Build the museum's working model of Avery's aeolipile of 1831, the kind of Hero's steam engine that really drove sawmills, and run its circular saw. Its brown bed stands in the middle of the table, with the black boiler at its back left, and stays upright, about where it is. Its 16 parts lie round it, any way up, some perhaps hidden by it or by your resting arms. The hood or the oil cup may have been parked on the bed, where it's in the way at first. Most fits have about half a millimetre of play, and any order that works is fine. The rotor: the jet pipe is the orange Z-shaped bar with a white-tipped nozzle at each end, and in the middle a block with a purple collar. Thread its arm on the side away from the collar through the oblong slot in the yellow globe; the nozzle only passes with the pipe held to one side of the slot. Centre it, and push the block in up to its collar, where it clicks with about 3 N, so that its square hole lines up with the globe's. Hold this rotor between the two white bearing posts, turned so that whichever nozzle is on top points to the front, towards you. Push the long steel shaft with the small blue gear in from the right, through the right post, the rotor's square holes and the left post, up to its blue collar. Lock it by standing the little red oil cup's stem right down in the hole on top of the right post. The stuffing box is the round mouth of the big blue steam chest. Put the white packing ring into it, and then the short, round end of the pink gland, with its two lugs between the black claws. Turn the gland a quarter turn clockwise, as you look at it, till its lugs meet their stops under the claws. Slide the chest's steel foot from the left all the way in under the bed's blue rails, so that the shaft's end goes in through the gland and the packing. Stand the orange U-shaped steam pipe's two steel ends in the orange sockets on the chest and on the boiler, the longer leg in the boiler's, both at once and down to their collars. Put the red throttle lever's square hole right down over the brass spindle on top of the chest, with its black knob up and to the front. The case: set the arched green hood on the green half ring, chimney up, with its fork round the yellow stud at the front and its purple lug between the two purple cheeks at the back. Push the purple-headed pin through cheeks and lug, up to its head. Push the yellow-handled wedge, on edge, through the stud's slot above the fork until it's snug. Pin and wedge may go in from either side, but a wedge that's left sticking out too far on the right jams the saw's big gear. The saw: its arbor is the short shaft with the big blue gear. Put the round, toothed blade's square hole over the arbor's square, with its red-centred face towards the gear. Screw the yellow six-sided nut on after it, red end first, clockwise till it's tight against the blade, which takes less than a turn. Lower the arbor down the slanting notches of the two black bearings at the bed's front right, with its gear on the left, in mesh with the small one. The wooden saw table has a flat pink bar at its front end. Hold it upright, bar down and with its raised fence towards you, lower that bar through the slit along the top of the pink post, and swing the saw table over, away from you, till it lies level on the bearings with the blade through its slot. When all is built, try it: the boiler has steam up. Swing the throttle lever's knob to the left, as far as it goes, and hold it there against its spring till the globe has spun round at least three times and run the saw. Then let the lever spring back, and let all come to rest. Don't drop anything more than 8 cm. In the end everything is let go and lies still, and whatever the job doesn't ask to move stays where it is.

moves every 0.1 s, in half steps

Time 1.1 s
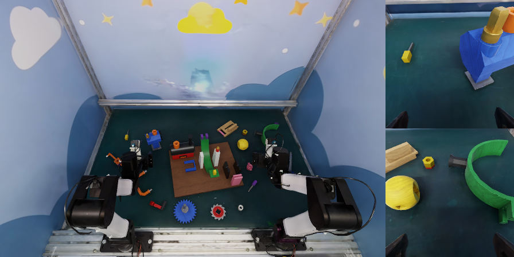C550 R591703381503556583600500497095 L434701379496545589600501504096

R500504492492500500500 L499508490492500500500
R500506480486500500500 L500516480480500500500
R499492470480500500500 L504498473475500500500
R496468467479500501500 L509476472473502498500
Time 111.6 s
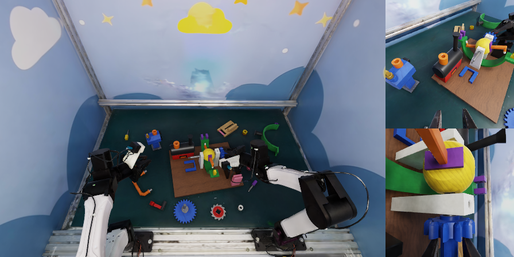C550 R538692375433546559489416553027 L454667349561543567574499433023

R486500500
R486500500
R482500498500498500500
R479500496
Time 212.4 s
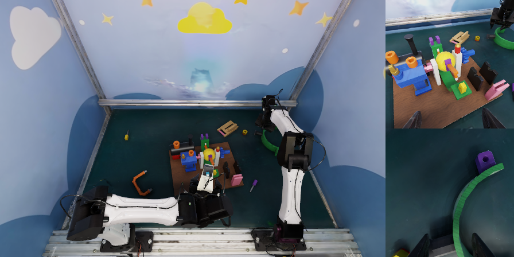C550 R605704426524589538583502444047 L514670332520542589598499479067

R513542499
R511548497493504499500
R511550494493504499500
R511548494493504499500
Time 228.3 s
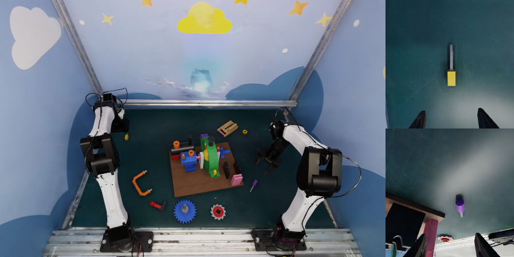C550 R581699355471593477571505430054 L405697409496596526600502506057

R496510459484494498500 L503518494497502494500
R499502470490496499500 L501516493497500494500
R499496482493496499500 L501516493497500494500
R500490486 L501516493497500494500
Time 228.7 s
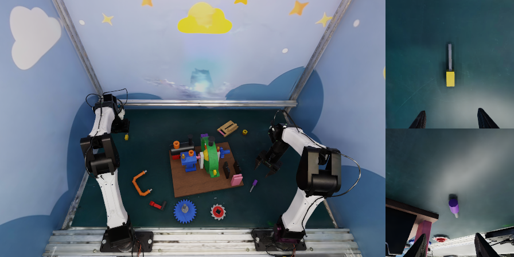C550 R581702352471592474572503430054 L405698409498597526600501506057

R500488486 L500512494
R500488486 L500506497
R499488484 L500504500
R499488487
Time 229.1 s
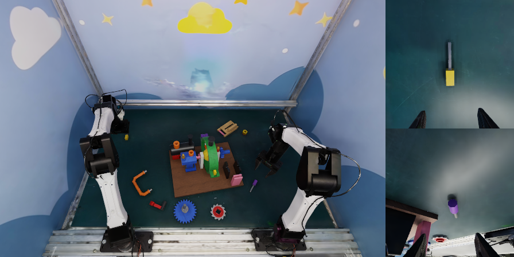C550 R581702352472592473572502431054 L405699408499597525600499506057

R499488487
R499490490
R499492496
R499492501
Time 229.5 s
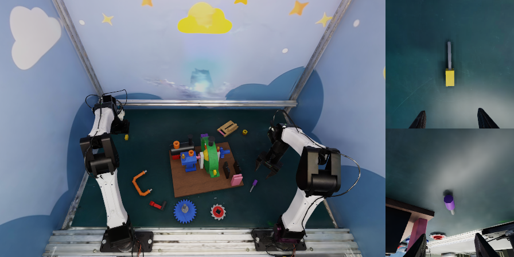C550 R581701350472591470573500431054 L405699408499597525600499506057

R500494503
R500494506
R500496503
R500498503
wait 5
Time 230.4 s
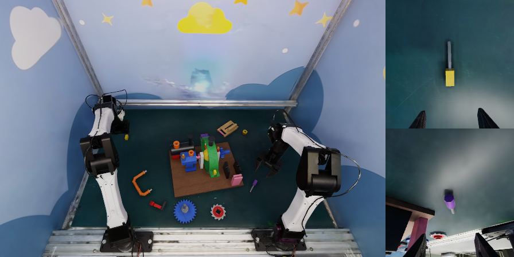C550 R581700350472591470573500432054 L405699408499597525600499506057

hold
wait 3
R500510506503498500500 L499504507501500501500
R500518511506494500500 L497508514506500503500
R497536511508488500500 L497524520507500504500
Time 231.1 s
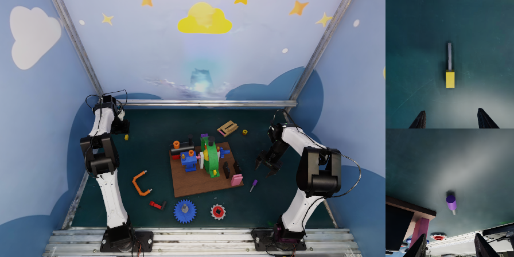C550 R581701351472592473573502432054 L405700409499597526600500506057

R496552507506482500500 L498538524507500504500
R493562496500482500500 L503556517
R492562491497484500500 L506562509499500501500
R493560487493486501500 L506556503
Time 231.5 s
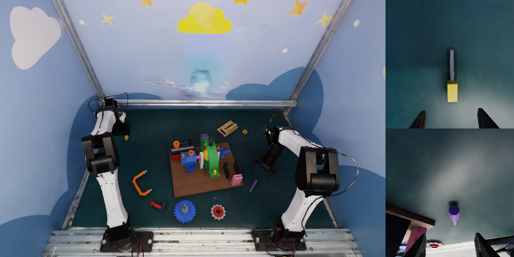C550 R579706351474593473578504438054 L404707411499596527600500506057

R496552487492490500500 L506542503499500501500
R497544489492492500500 L506532503
R497540489492492500500 L506528503499500501500
R496538484492494500500 L506530500
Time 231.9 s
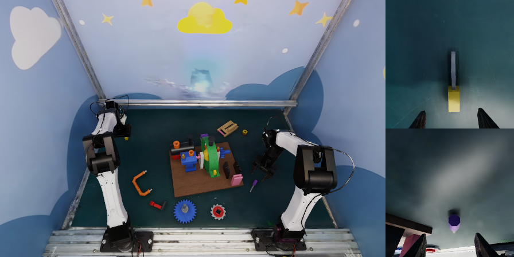C550 R579710350475593471580503441054 L404711411498596527600500506057

R496538482492494500500 L507532499
R497536483492494500500 L509528497496500499500
R499534484492496500500 L509526497
R497534486492496500500 L507526499
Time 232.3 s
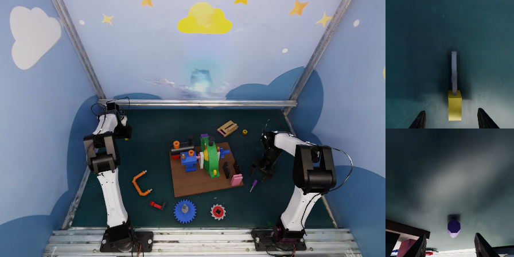C550 R578712349475592471581503442054 L404714411499597526600500506057

R499530484492498500500 L508518500
R499526487492498500500 L508512500
R500524489492498500500 L508508500
R500522489492498500500 L507508499
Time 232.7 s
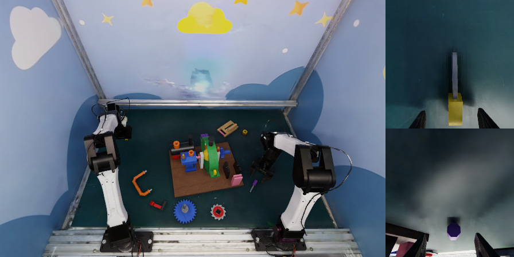C550 R578713349476592470582503442054 L404715412499597525600500506057

R500522489492498500500 L507508499
R500522489492498500500 L509508497
R500518489492498500500 L509508497
R500510492 L507506496
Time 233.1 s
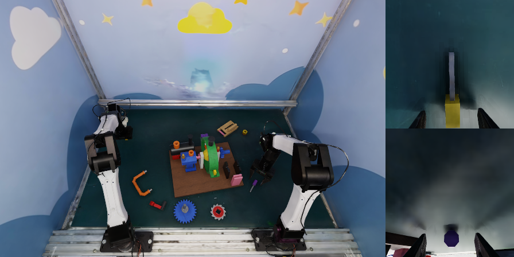C550 R578716348476591467582501443054 L405716411499597525600500505057

R500504497
hold
hold
hold
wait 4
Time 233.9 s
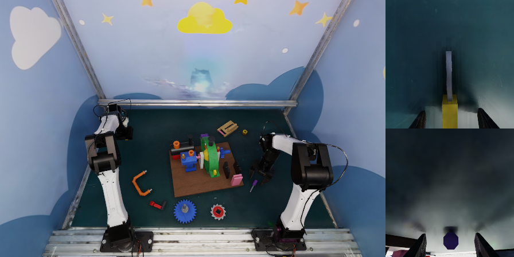C550 R578716348476591466582501443054 L405716411499597525600500506057

hold
L499498501501500501460
L499496501501500501460
L499496501501500501467
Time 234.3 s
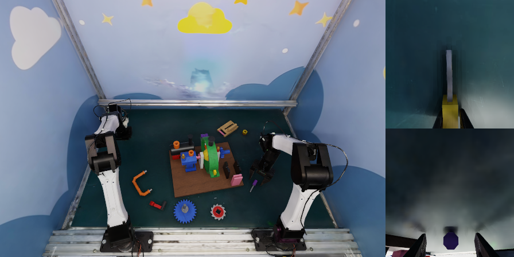C550 R578716348476591466582501443054 L405717411499597525600500506016

L499494501501500501487
L500494503500500500492
L500494503500500500492
L500494503500500500492
L500494503
L500494503
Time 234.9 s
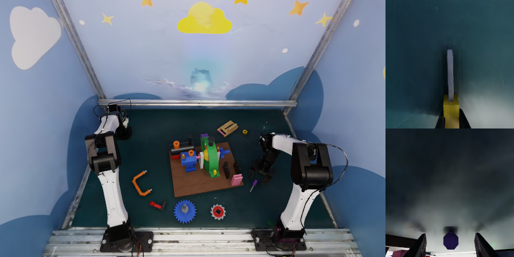C550 R578716348476591466582501443054 L405716411499597524600500506014

L500494503
hold
hold
hold
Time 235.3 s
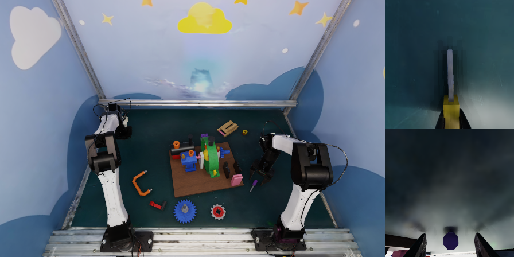C550 R578716348476591466582501443054 L405715411498597525600500506014

hold
R500498500500500500460
R500498500500500500460
R500498500500500500471
